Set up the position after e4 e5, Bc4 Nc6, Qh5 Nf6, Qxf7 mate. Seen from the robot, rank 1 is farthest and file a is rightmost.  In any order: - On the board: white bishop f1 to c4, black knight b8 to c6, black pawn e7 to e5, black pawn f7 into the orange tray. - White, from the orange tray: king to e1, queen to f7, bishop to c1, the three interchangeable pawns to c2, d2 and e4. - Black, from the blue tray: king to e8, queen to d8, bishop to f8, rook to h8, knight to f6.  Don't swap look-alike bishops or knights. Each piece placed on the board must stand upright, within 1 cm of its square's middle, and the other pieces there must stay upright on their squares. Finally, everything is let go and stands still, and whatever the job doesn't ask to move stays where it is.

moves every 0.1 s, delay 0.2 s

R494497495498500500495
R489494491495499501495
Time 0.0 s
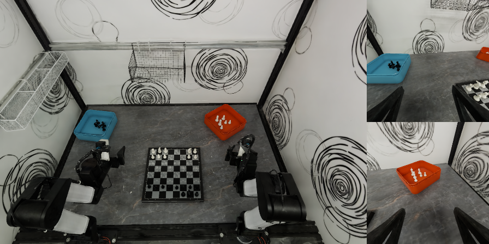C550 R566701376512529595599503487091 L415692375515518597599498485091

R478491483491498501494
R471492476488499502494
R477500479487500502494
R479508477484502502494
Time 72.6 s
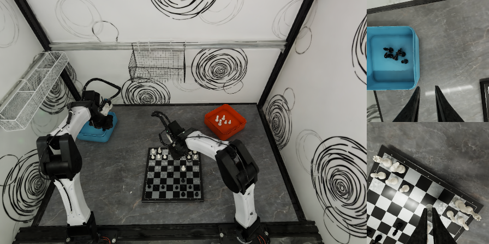C550 R490710373481594529586501551008 L398696408506593536599500484028

R497498501 L472499523506497499500
R497499501 L473500525506497499500
R497498501 L467501531508496499500
R497498501 L474500525507497499500
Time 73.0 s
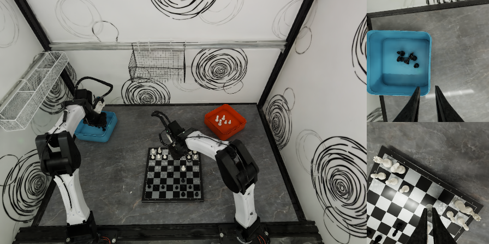C550 R490710373481594530586501551008 L388698413504592539599500489028

R497498502 L472504523506497499500
R497498502 L472505525507497499500
R497498502 L470506529507497499500
R498499502 L476505523506498499500
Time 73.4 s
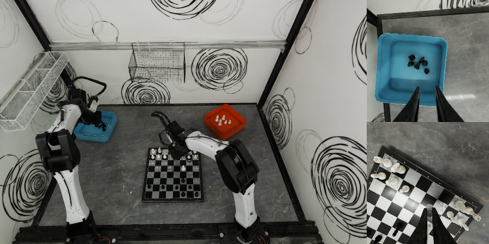C550 R490710373481594530586501551008 L378701419502591542600500495028

R497499502 L480506520506499499500
R497499501 L486505517506500499500
R498499501 L488504519507500500500
R498499502 L488504519507499500500
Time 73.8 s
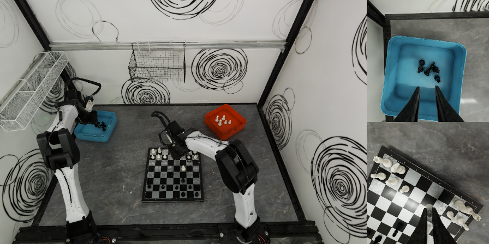C550 R490710373482594530586501551008 L371705423501591543600499498028

R498499502 L488503518506499500500
R498499502 L490499516506500500500
R498499502 L492498515506500500500
R498499502 L494499513506500500500
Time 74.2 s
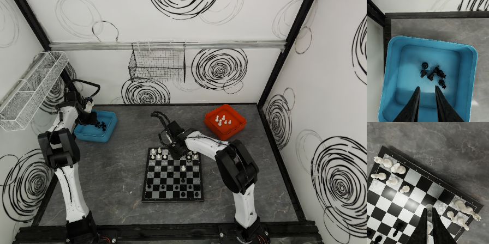C550 R490710373482594530586500551008 L369709425501590543600500499028

R498499501 L495501513506500500500
R498499501 L495505512505500500500
L495508510504500499500
L496508507
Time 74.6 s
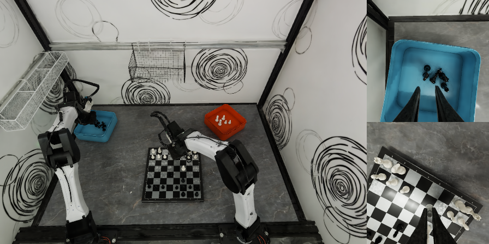C550 R489710373482593531586500550008 L368708426500589546600500500028

L496508506
L497506505
L498505506
L499505505
